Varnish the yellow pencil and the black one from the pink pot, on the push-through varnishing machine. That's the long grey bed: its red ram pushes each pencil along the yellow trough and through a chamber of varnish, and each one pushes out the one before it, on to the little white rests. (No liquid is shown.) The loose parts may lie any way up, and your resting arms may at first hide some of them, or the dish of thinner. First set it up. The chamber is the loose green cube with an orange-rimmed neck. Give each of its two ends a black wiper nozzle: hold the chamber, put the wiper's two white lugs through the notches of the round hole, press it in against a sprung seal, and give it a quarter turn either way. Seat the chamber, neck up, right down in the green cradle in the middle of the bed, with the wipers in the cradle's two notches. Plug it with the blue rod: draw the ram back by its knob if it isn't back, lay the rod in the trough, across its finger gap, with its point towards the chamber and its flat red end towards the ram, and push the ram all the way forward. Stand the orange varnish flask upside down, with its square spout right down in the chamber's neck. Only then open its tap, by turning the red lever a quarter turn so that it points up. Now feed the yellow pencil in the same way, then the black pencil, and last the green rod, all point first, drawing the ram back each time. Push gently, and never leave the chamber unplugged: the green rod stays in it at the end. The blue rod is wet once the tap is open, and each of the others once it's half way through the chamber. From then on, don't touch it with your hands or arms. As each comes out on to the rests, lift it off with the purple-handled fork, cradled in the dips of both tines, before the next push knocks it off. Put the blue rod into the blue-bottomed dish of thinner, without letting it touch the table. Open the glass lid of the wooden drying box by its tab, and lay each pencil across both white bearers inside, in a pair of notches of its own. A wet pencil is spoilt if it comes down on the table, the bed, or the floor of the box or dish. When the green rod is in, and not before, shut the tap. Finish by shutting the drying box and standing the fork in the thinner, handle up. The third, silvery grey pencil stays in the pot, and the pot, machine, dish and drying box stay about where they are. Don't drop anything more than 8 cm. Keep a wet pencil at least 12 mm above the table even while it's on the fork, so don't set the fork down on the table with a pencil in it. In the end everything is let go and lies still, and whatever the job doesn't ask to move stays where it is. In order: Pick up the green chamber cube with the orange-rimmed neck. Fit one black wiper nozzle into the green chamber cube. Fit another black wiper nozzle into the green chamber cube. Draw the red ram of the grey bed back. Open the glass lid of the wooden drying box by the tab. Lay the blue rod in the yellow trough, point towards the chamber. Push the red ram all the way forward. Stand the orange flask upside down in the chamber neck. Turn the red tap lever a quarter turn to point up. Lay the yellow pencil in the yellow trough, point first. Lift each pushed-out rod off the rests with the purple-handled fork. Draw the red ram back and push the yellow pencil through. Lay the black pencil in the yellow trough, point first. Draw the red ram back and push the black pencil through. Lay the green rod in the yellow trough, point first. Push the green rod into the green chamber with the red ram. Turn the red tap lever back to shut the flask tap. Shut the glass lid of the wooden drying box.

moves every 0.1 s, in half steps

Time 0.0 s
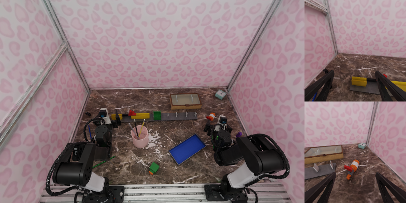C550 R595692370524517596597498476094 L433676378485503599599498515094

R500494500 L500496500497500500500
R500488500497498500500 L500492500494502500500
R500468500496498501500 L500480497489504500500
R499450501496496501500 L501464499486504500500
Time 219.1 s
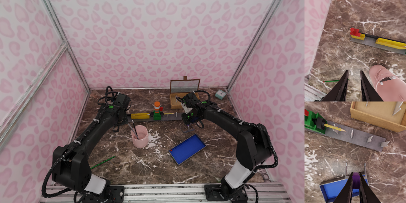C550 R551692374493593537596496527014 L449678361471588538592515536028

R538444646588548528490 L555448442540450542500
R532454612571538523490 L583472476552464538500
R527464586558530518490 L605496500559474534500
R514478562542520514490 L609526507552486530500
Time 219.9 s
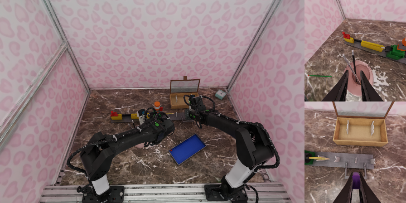C550 R557696389494578563600500509014 L478680355450561562585520549028

R501498527518508504490 L513502504510498507500
R503486525518508504490 L507504504507498507500
R503482525518508504490 L508506503503500508500
R503482523516508504490 L507506501503500508500
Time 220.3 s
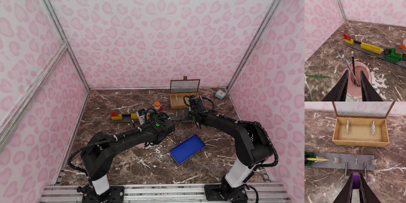C550 R557698389494577564600500509014 L479679356449558563584517551028

R503484520516508504490 L507508501501500510500
R504486518516508504490 L507508501500500508500
R504484518516508504490 L508508500500500508500
R504484518514508503490 L507508499500502508500
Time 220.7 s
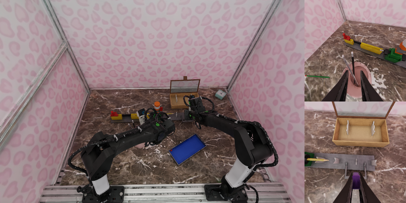C550 R557698390494576564600501508014 L479679356449558564584516552028

R504484518514508503490 L506508500500502508500
R504484518514508503490 L506510500499502510500
R504484518514508503490 L504510499499502510500
R504484518514508503490 L504510499499502510500
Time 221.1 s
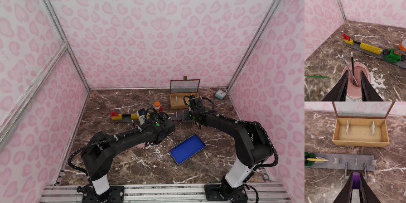C550 R557698390494576565600501508014 L479679356450558564584516552028

R504484518514508503490 L504508499499502510500
R503486517513506504490 L503510497499502510500
R501488513511504503490 L503510497499502513500
R499488510508502503490 L503510497499500513500
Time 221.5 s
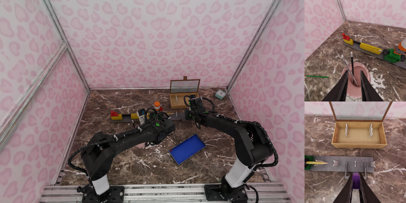C550 R557697391496574567600501506014 L479679357450558564584515552028

R500490508507502501490 L503510497497502511500
R499490507 L503510497497502511500
R500492506 L503508497497502511500
R499492504 L503508497497502511500
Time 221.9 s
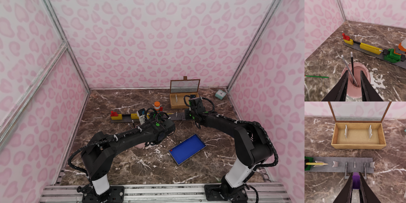C550 R558697391496573568600501505014 L479679357450558564584515552028

R499492504 L503508497497502511500
R499492504 L503508497497502511500
R499492504 L503508497497502511500
R499492504 L503508497497502511500
R497492506 L503508497499502510500
R499492504 L501504496500500508500
R499492504
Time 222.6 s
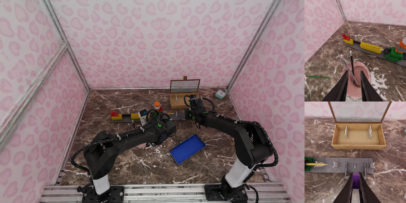C550 R557697392496573569600501505014 L480680356448557564584519551028

R499494501
R499494501
R499494501
R499494501
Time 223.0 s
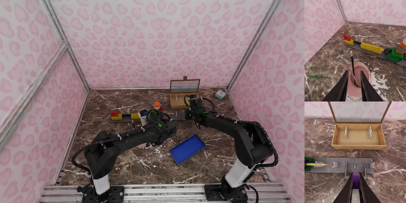C550 R557697392496573569600501505014 L480680356447556564583520551028

R499494501
R499494501
R499494501
R499494501
R500496500 L496500499500496500500
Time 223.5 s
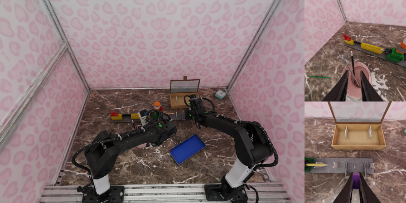C550 R557697392496572569600501505014 L479680356447556564583520552028

R501496501 L493500496501492501500
R501496501 L493500496503488503500
R499494501 L492500494506484506500
R499494501 L493500493504486504500
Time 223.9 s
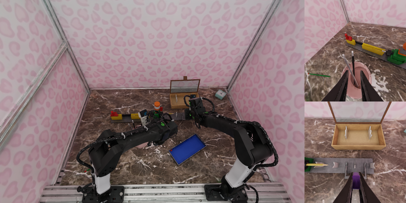C550 R557697392496572569600501505014 L479680356443554562580520557028

R499494501 L493498493504490504500
R500496500 L492496494501494501500
R499496501 L492496497
R500494500 L493498499
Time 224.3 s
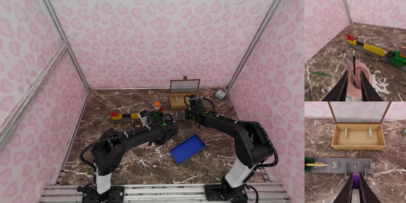C550 R557697392496572569600501505014 L479680356441553561578519559028

R500494500 L494500497
R500494500 L496500499
R500496500 L496500499
R499496501 L496500499
R500496500 L496500499
R500494500 L496500499
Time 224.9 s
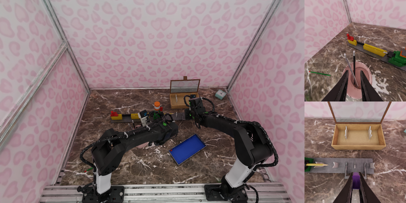C550 R557697392496572569600501505014 L479680355441553561578519559028

R500496500 L496500499
R499496501 L496500499
R500496500
R500494500
R501496501
R501496501
R499494501
R499494501
R499496501
R500496500
R499496501
R500496500
R500494500
R500496500
R500496500
R500496500
R500494500
R499496501
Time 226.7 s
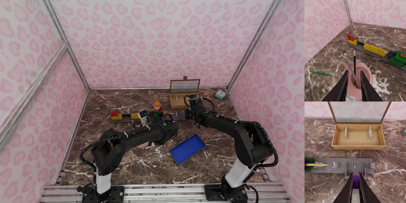C550 R557697392496572569600501505014 L479680355440553561578520559028

R499496501 L496504504501498499489
R500496500 L490506507501498499489
R501496501 L483512517501500499494
R501496501 L477516528
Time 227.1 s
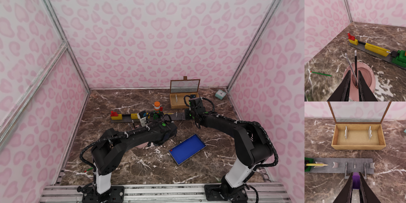C550 R557697392496572569600501505014 L476682356439553559577522560018

R499494501 L477514534506502497500
R499496501 L483508537508504494500
R499496501 L491500531508504494500
R501496501 L499494527508504494500
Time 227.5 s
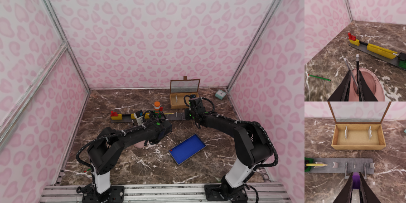C550 R557697392496572569600501505014 L472686358439553559577523560018

R500496500 L504490521508504494500
R499496501 L504488516508502497500
R499496501 L501486513508502497500
R501496501 L501486513508500497500
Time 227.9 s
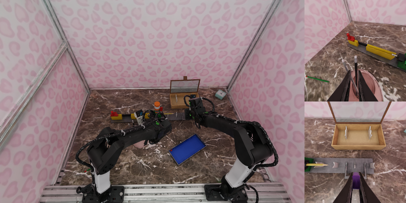C550 R557697392496572569600501505014 L473686360439553560578522559018

R501494501 L503488511507500496500
R499496501 L501488510507500496500
R499496501 L501488510507500496500
R499494501 L501488510507500496500
R500496500 L501488510507500496500
R500496500 L501488510507500496500
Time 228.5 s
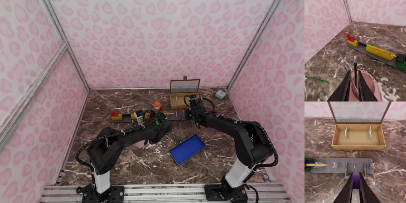C550 R557697392496572569600501505014 L473686360440552560578522559018

R500496500 L501488507506500497500
R500496500 L500490506
R499494501 L500490506
R499496501 L500490506
R501496501 L500490506
R501496501 L500490506
R499496501 L500492506
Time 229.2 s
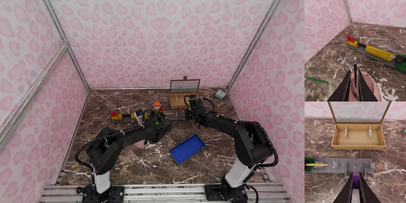C550 R557697392496572569600501505014 L473685361440552561578520560018

R499496501 L501494504
R499496501 L503498503
R499494501
R499496501
R501496501
R501494501
R499496501
R499496501
R499494501
R499494501
R499496501 L500500503
R499494501 L499502504
R501496501 L494506508
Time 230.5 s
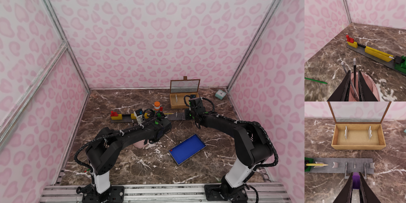C550 R557697392496572569600501505014 L473685361440552562578519560018

R501494501 L492508511500502500500
R500494503 L486514514
R499496501 L483516514501502501500
R499496501 L484514513
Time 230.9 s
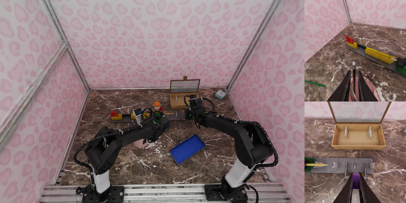C550 R557697392496572569600501505014 L471687364440551562578519560018

R499494501 L487510513
R499496501 L493506510
R499496501 L494504506
R499494501 L494504503
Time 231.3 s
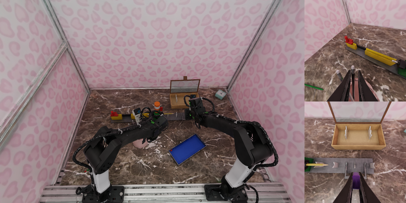C550 R557697392496572569600501505014 L470687365441551562578518559018

R499494501 L494504500
R501496501 L496502499
R501496501 L496502499
R499494501 L494502497
R499494501 L494502497
R499494501 L494502497
R501496501 L494502497
R499496501 L494502497
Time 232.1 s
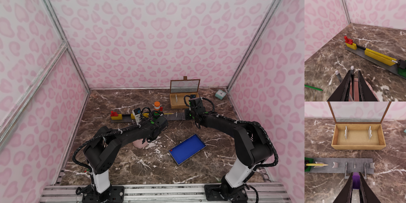C550 R557697392496572569600501505014 L470688366441551563579518559018

R499494501 L494500497
R499494501
R499496501
R499496501
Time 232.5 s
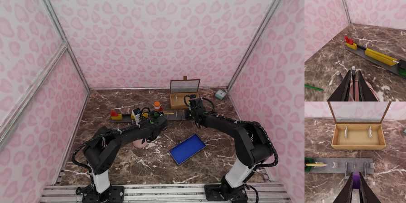C550 R557697392496572569600501505014 L469688365441551563578518559018

R500496500
R501496501
R499496501
R499494501
R499494501
R501496501
R501496501
R499494501
R499494501
R499496501
R501496501
R499496501
R499494501
R499494501
R501496501 L500500500500502500482
R501496501 L500500500500502500482
R499494501 L500500500500502500495
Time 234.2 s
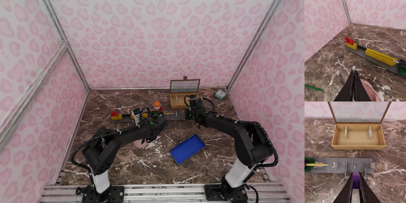C550 R557697392496572569600501505014 L469688365441551563579518559005

R499496501
R499496501
R499496501
R499496501
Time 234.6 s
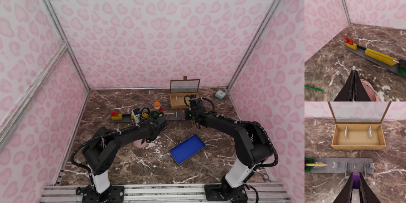C550 R557697392496572569600501505014 L469688365441551563579519558005

R499496501
R500494503
R501496501
R501496501
R499494501
R499496501
R499496501
R499494501
R499496501
R499496501
R500496500
R500496500
R500496503
R501496501
R499496501
R499496501
R499496501
R499496501
R499496501
R500496503
R501494501
R499494501
R499496501
R499496501 L500494503
R501496501 L500488506
R500496503 L497470511
R499496501 L497454517
R499496501 L500430523
R499496501 L504416524
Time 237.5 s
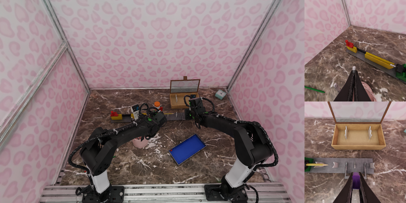C550 R557697392496572569600501505014 L468683367441551563579517559005

R499496501 L507406521
R499496501 L506404517
R500494503 L504402516494502506496
R501496501 L503404514493502507496
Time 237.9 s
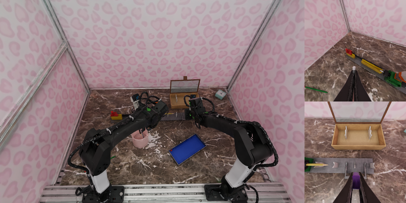C550 R557697392496572569600501505014 L471664372443550565579513559005

R501496501 L500420508490498499496
R499496501 L499440504489496492496
R499496501 L493480496484488467496
R499496501 L490512490482480445496
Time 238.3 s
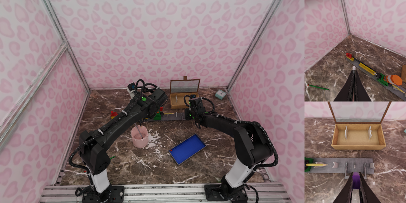C550 R557697392496572569600501505014 L469650374446555564578504562005

R499496501 L487536487485470422496
R499496501 L490542484489464407496
R499496501 L493540490497458398496
R500496500 L494538497501454394496
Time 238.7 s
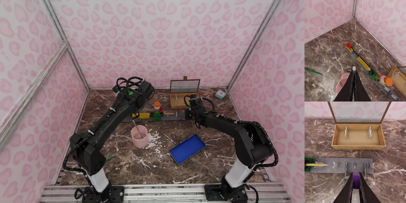C550 R557697392496572569600501505014 L462655372460576552560479577005

R501496501 L496552524504454397496
R501496501 L500564548507454400496
R499496501 L497586574509458412496
R499496501 L496596592513462422496
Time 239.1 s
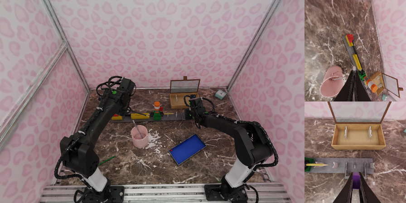C550 R557697392496572569600501505014 L453666377481587545523459588005

R499496501 L496610603516470436496
R499496501 L497624613516476448496
R499496501 L501642600509484460496
R501496501 L504644583506490469496
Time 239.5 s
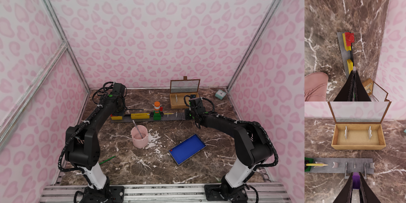C550 R557697392496572569600501505014 L447686388491589545500455589005

R501496501 L510620558504496479496
R500496500 L511598542503498483496
R499496501 L516562533506500486496
R499496501 L514544525506502489496
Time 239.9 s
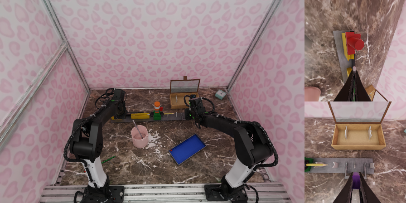C550 R558697392496572569600501505014 L446700392494590544496456590005

R499496501 L514530520504502490496
R500496500 L514524517501502490496
R501496501 L514524514500502492496
R501496501 L513524510497502492496
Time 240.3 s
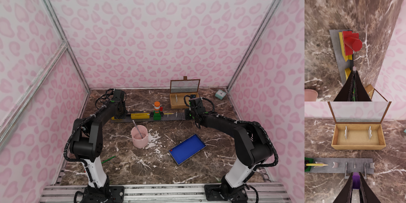C550 R558697392496572569600501505014 L446700393495588547496453588005

R499496501 L513526507496502493496
R499496501 L513526507496500493496
R499496501 L513524507496500493496
R501496501 L513524507497502494496
R500496500 L513522507497502494496
R499496501 L513522507497502494496
R499496501 L513522507497502494496
R499496501 L513522507497502494496
R501496501 L513522507497502494496
R501496501 L513522507497502494496
R500496500 L513522507497500494496
R499496501 L511520506497500494496
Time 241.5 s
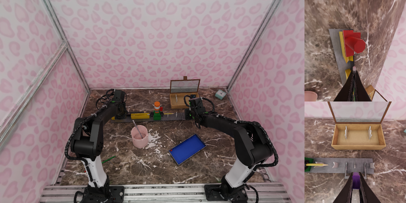C550 R558697392496572569600501505014 L447702393496589545496455589005

R499496501 L511510506
R499496501 L510502507
R499496501 L508502506
R501496501 L508502506
R501496501 L508502506
R500496500 L508502506
R499496501 L508502506
R499496501 L508502506
R500496500 L508502506
R499496501 L508502506
R500496500 L508502506
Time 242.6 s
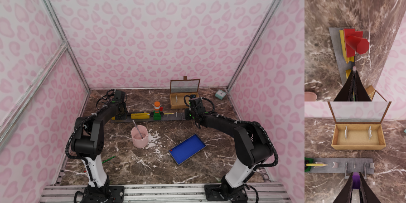C550 R558697392496572569600501505014 L447704393497589545495455589005

R500496500 L506500506
R500496500 L503496506
R499496501 L501494504
R500496500 L501494504
R501496501 L501498504
R501496501 L500502506
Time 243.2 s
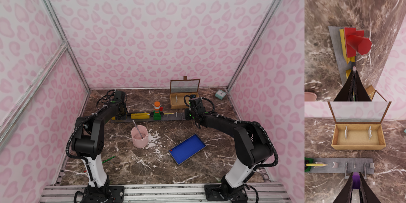C550 R558697392496572569600501505014 L447704393497590544495456589005

R499496501 L501512504
R499496501 L500522503
R499496501 L500530500
R500496500 L499536496499498501496
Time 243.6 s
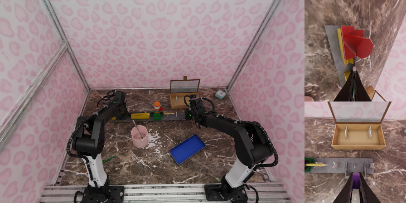C550 R558697392496572569600501505014 L448705395498589546495454589005

R499496501 L500530494
R500496500 L499522496
L497512497
R501496501 L496508496
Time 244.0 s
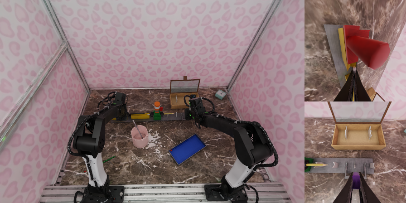C550 R558697392496572569600501505014 L448708395498589546494454589005

R500496500 L497510494
R499496501 L497510492
R499496501 L497510492
L497510492
R500496500 L497510492
R500496500 L497510492
R499496501 L497510492
R500496500 L497510492
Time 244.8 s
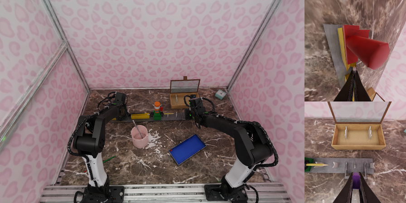C550 R558697392496572569600501505014 L448708395498589546494454589005

R501496501 L497510492
R501496501 L497508494
R499496501 L497506497
R499496501 L497504497
R499496501 L497504497
R499496501 L497504497
R499496501 L497504497
R500496500 L497504497
R501496501 L497504497
L499504499
hold
R499496501
R499496501
R499496501
R499496501
hold
R499496501
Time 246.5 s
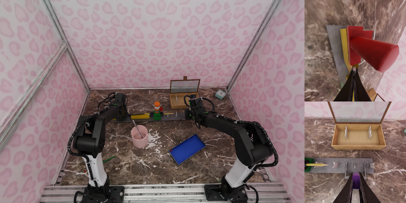C550 R558697392496572569600501505014 L447709394497589545494455589005

R499496501 L499502499500500500521
R499496501 L499502499499500501521
L499500499500500500516
L500496503
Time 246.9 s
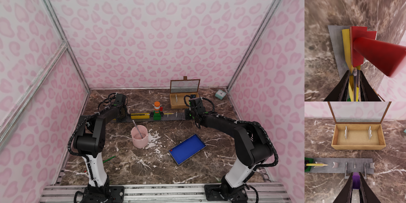C550 R558697392496572569600501505014 L447710393497589545494455589025

L499494504
L499492504
L500486500
L501478496
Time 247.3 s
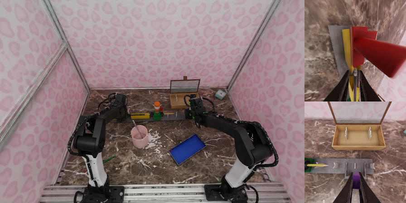C550 R557696392496572569600501505014 L447710393497589545494455589025

L500460486500506503500
L499440476500510506500
L490412459500534517518
L483392449500558528518
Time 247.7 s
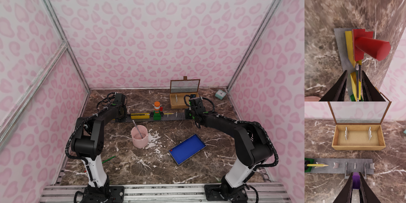C550 R557696392496572569600501505014 L447705390497590544502456590037

L473390445500582540509
L466402443497598548500
L460422452496604552500
L463436460497608557500
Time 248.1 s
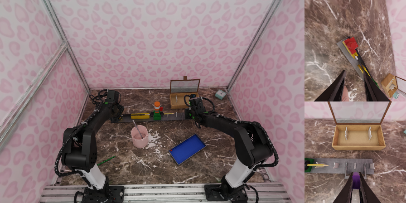C550 R557696392496572569600501505014 L442692384496589545547462579042

L469450477500610557500
L470458490503610557500
L469472508504608555500
L467482521507606555500
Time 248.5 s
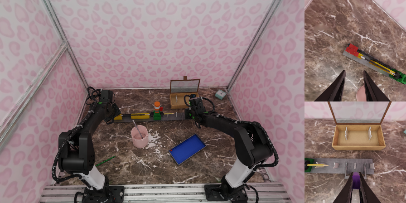C550 R557696392496572569600501505014 L437690383495589546587481546042

L472492528507590547500
L475504534506576540500
L484510530504554527500
L489506525503538517500
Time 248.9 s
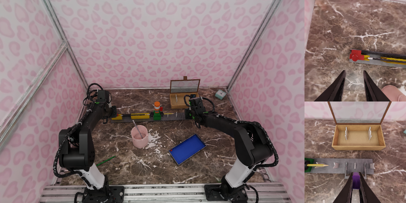C550 R557696392496572569600501505014 L432693385494588546599499515042

L496492521506524508500
L500484517508516503500
L501480516508510500500
L501478516510508499500
